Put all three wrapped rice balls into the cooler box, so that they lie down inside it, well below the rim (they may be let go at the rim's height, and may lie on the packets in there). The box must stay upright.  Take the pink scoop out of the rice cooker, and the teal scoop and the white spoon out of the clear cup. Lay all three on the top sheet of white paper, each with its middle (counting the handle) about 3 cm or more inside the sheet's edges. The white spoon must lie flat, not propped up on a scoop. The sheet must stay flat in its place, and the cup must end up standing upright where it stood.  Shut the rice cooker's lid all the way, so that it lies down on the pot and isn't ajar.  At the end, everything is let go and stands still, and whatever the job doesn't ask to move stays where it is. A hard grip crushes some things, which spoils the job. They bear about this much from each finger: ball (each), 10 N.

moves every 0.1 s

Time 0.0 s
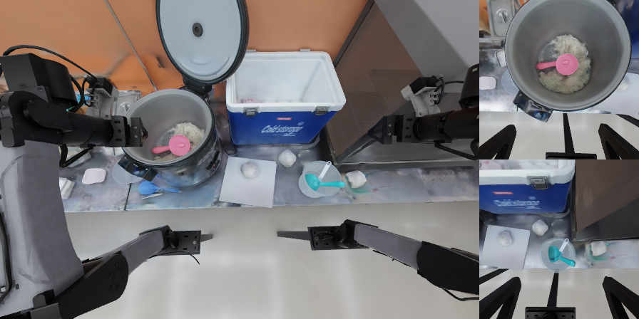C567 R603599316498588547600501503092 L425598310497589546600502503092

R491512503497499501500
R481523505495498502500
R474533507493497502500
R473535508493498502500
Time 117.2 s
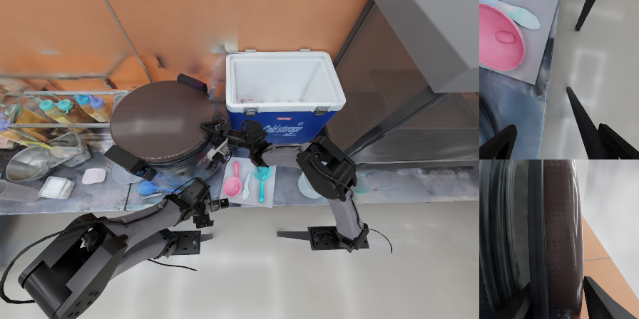C567 R467631336403490520511401503049 L472686272531595504515499401090

R518491496497500501500
R519490497497500501500
R520489499496500502500
R522488500496500502500
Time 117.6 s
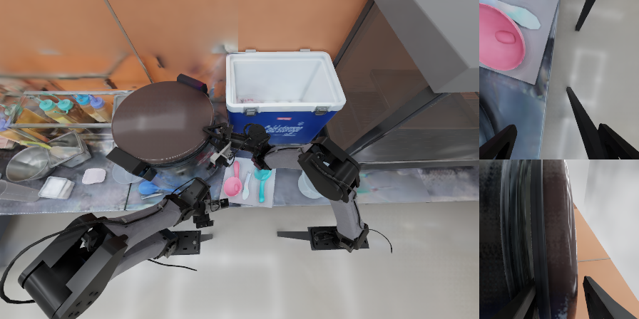C567 R470633333402490519510401503049 L472686272531595504515499401090

R525488500496500502500
R500500500500500500500
R500500500
R497497505
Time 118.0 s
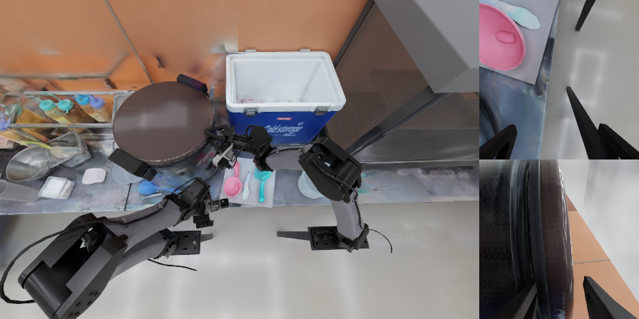C567 R471633331402490518511401503049 L472686272531595504515499401090

R499498507
R499498508
R499498508
R502498507
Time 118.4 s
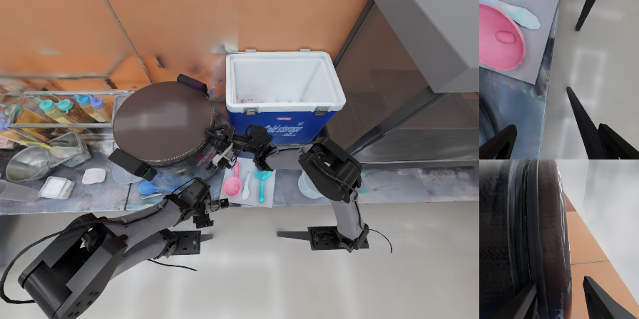C567 R471633331402490517511401502049 L472686272531595504515499401090

R505500505
R509502503
R511503502
R514503500
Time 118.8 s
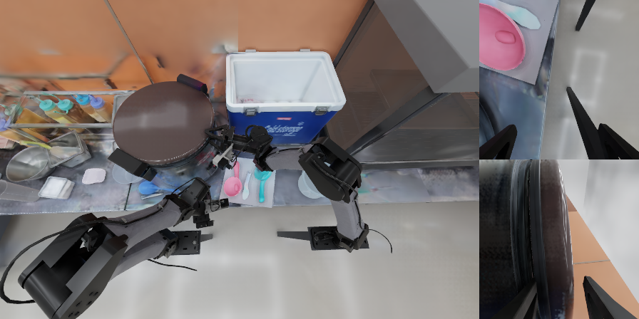C567 R471633331402490517511401503049 L472686272531595504515499401090

R515499498
R518498498
R520497498
R522496497
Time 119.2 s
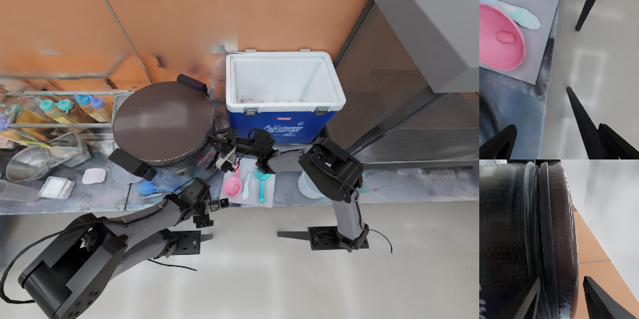C567 R474637329402491518509400503049 L472686272531595504515499401090

R523491497
R528480495502502503500
R533471493504502504500
R536467491505502505500
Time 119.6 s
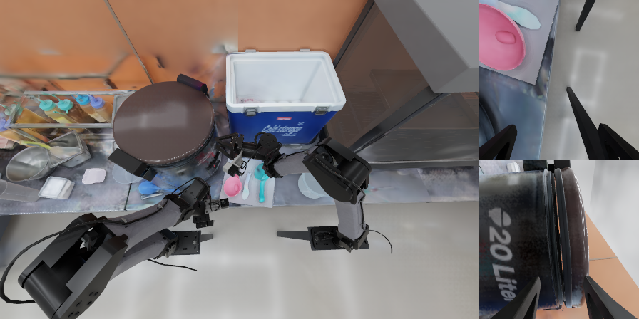C567 R481640326402495518506400507049 L472686272531595504515499401090

R534467492505502505500
R530469493505501505500
R522473495504501505500
R519475496504501505531
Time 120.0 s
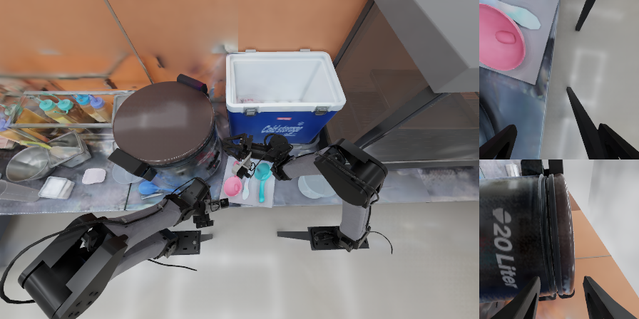C567 R487637324402494518507400505057 L472686272531595504515499401090

R518476496503501504531
R518476496503502504516
R518475498503502504500
R517476498503502504500
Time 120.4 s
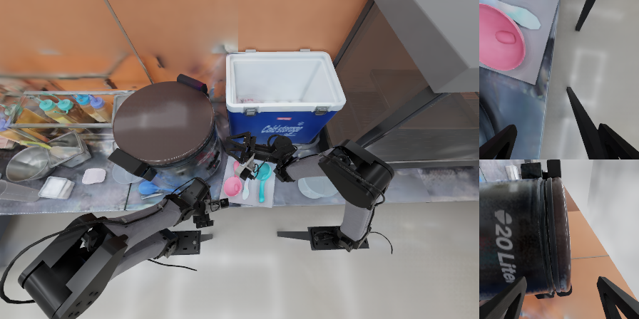C567 R490636322402494518507400505080 L472686272531595504515499401090

R517478498503502504500
R518479498502502504500
R515479499502502504500
R512479500502502504500
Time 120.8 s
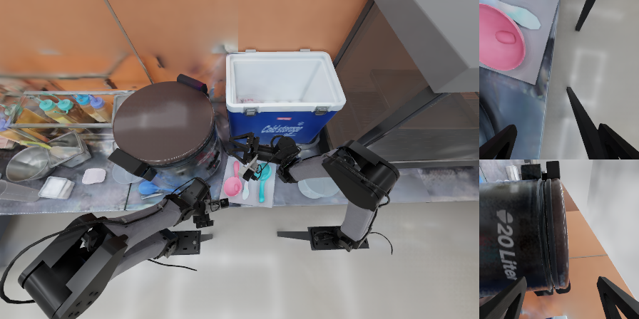C567 R493635322402493518508400504080 L472686272531595504515499401090

R510479501502502504500
R509480501502501503500
R509481501502501503500
R509481501502502503500
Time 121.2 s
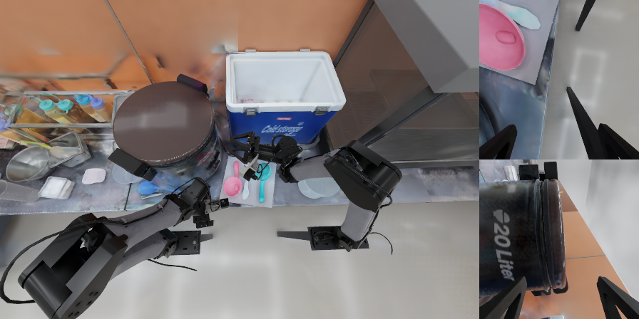C567 R493633322402492518509400503080 L472686272531595504515499401090

R508485501501502503500
R505492500
R502499501
R501501502
